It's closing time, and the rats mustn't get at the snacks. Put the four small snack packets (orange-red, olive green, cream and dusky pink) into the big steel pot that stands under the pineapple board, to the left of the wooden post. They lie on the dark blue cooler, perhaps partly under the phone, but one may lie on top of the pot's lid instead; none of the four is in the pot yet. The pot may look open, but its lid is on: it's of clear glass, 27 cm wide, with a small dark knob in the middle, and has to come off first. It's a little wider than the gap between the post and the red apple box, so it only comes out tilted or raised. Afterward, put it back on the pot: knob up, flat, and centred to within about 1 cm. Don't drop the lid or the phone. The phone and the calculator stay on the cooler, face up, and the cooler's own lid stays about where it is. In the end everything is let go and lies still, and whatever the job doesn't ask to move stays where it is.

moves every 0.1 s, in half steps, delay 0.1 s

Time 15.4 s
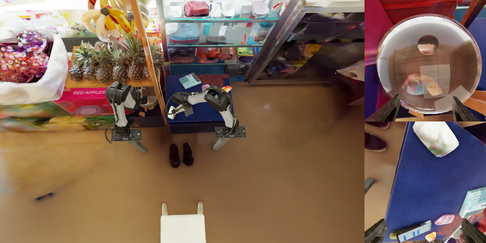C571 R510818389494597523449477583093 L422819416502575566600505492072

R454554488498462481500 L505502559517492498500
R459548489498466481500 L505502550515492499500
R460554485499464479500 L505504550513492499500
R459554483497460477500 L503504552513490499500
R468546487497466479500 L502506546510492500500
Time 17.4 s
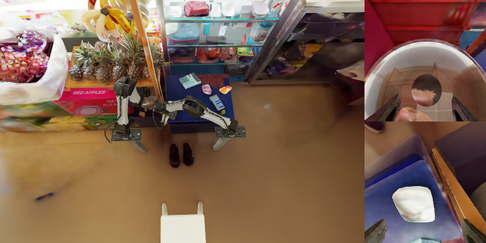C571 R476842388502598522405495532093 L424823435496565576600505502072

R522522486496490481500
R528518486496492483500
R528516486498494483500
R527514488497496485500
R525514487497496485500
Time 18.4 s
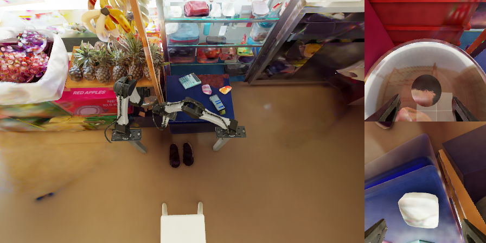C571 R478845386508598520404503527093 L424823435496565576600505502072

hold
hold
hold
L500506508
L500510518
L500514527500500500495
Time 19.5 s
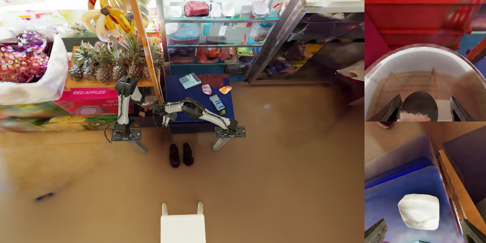C571 R479848386508598520403503525093 L426826442495564577600505502068

R511556513 L494506499
R505538513 L494504499
R496518516 L494504499
R492504517503500507500 L494504499
R495504515501500504460 L496502499500502500460
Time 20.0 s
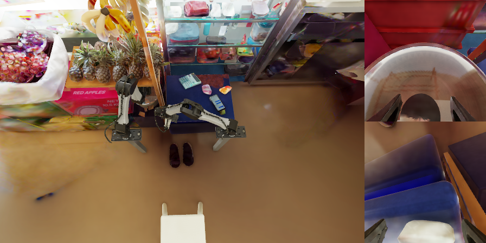C571 R481856385510598520403505523093 L425827442495565576600505502068

R497502514501502504460 L500502500500502500460
R499502512502502502460 L502502498500502500460
R502502511502502502460 L502500498500502500461
R502502511500502502460 L502500498500502500461
R502504509500502502460 L502500498500502500461
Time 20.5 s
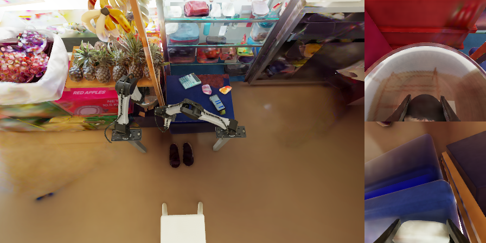C571 R480856386509598520403504523057 L424827442494565576600505503040

R501502506500500502460
R505476505 L504492499502504500490
R510456502 L504484499
R512448503 L504482499
R506436501 L504478499504504501490
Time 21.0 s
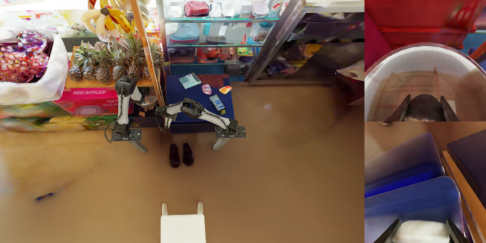C571 R483856387509598520403504524057 L424827442495565576600505502040

R490424500 L504474499504504501490
R482416498503498507490 L506470499506504501490
R476414499503498507490 L504468501506504499490
R478418499503498507490 L503466503506502499490
R484428496 L505464505506502499490
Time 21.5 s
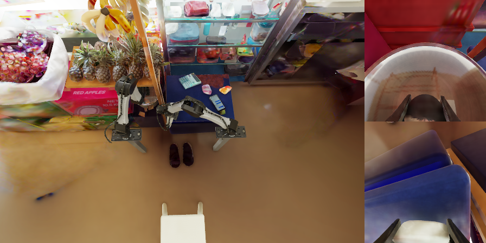C571 R485851388510597520403505524057 L425827441497565576600505500040

R489438495 L504458509508502500490
R489446495 L504452509508502500490
R487448495 L506446510510502500490
R487448495 L505446513510502500490
R486448497 L504446517513500499490
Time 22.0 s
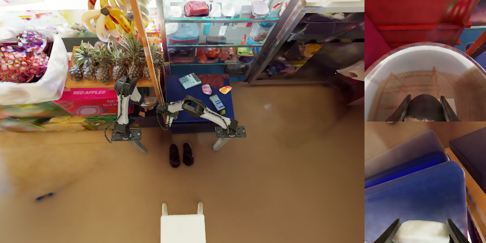C571 R485849388510598520403505524057 L425826439498566575600505498040

R484448496 L505446522515500499490
R484452498 L503446521515498499490
R488466499 L503446521515498499490
R495486497 L503446521515498499490
R501502494 L503450523515498497490
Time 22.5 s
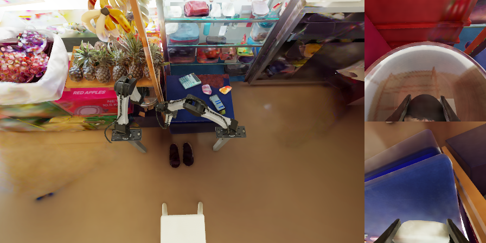C571 R483842389507598521403502524057 L425826438498568573600506497040

R503510495 L502452527517498498490
R501508496 L504456530517498496490
R501508496 L503462525517498496490
R500508498 L503470521515498497490
R500508498 L502478517513498497490
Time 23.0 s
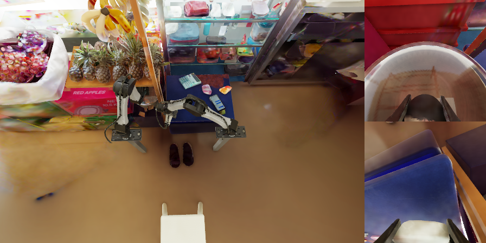C571 R483842388508598521403503524057 L425822439498566575600506497040

R502508500 L501484515509498498490
R502508500 L498490510506498499490
R502508500 L499494506
R502508500 L499498504
R502508500
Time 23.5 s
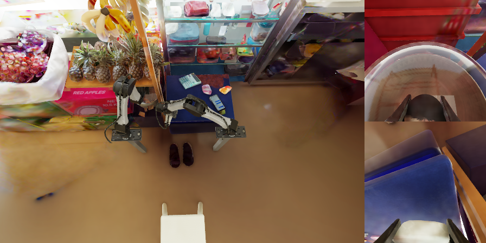C571 R483842388508598521403503524057 L425820441499562578600505498040

R502508500
R502508500
R502506500
R519496508495512511490 L509492504505500489490
R535486516491522523490 L517482506511502478490
R547468521487530532490 L517470506516502467490
R521434542489536547490 L518464502520506457490
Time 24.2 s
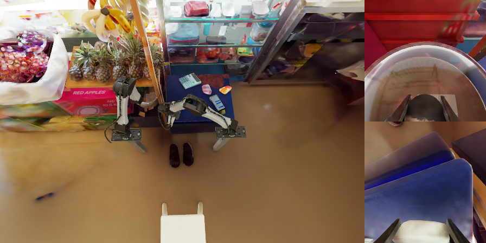C571 R492847386510598516404506527057 L426818442500559581600502499040

R486412554493538558490 L512468492516508456490
R472414553494538562490 L505472487514510458490
R473426549493536560490 L501476486511514461490
R481436547489536557490 L503476486510516463490
R478438554488536555490 L505478485508518465490
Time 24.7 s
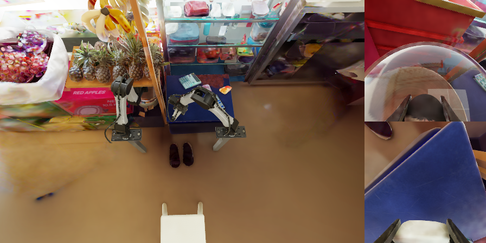C571 R500839394491599511414487550057 L424812443512549586598481497040

R470432561490536555490 L507480479505520468490
R458428567491536557490 L509482471501522469490
R456426568491534557490 L508480465499522469490
R454426570489534557490 L508474457498522471490
R455424572489534557490 L509464453501522469490
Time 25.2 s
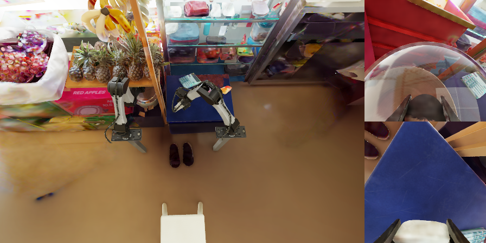C571 R502835404470595508434473570057 L421810440523545586594466493040

R457422572489534557490 L509460443500524471490
R455418574491534557490 L509460432498524471490
R453416573491534557490 L512468419494524474490
R453416573491534557490 L516476409491524475490
R449416573491534557490 L523484405487526477490
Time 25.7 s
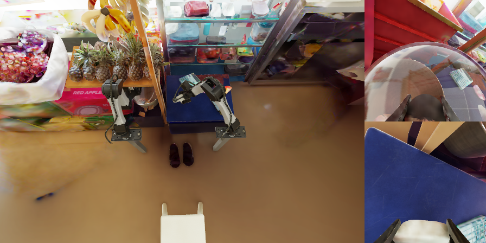C571 R501831417450586511462467587057 L416804428534544583588453489040

R447416572493534558490 L527490399484528478490
R441418571493534558490 L529496398482530482490
R439422572493534558490 L530504392477530485490
R435426569493534558490 L531514388472532488490
R435434569493534558490 L533522382467534491490
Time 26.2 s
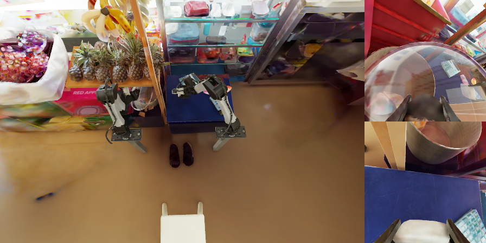C571 R496825425435574519489467594057 L415799415542545579584448486040

R436438566491534557490 L535530379462536494490
R437436564491534557490 L539536373458536495490
R436430566493534558490 L541546374456532494490
R434426567495536558490 L537546381458528497490
R436424566497534557490 L533546407464524494490
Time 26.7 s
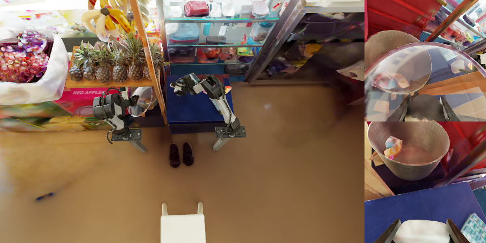C571 R487822434425558531522477595057 L416796400547555569585450482040

R443426561501532551490 L531548427467518491490
R449430552502526546490 L528548439470514487490
R458434540506518538490 L528540447474512486490
R463436537507514534490 L527534451477512485490
R465438535508512530490 L527532453477510485490
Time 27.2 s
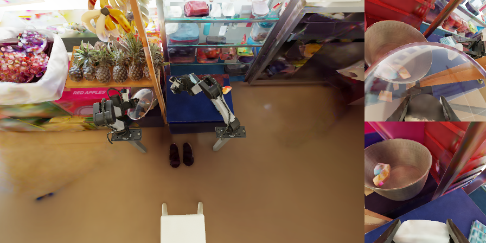C571 R482820440422548541540487591057 L416798397548560565586452481040

R465438537508512530490 L527530455479510485490
R464438533508512530490 L526520465483510484490
R464440531508512528490 L521508478490510488490
R466442531510512529490 L515498489496506491490
R469442528511508525490 L509492498501504494490
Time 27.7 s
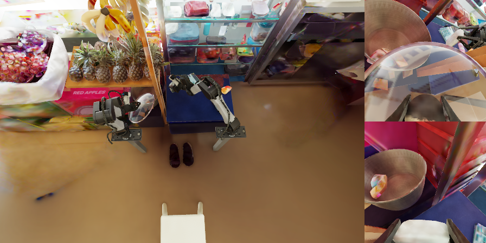C571 R479819443422544545547493588057 L418802391553563557583446484040

R476444523511506523490 L504492501
R479444520512504521490 L502494502
R480444518514502520490 L499496504
R480446518514500518490 L499496504
R478448516514500518490 L499496504
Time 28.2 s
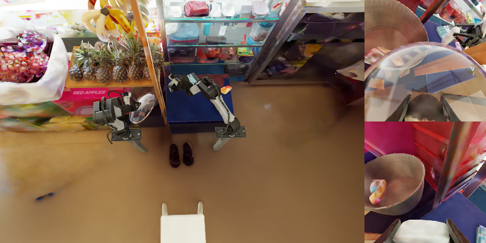C571 R478818444422541548550495586057 L419802391555562556581444483040

R480452514513498515490 L499496504
R485460511510498512490 L499498504
R490474506506500508490 L499498504
R495484503505500505490
R498492502
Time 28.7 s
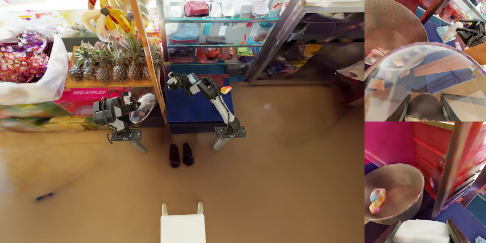C571 R476813446420534550551494586057 L419801391555562556581444482040

hold
hold
hold
hold
hold
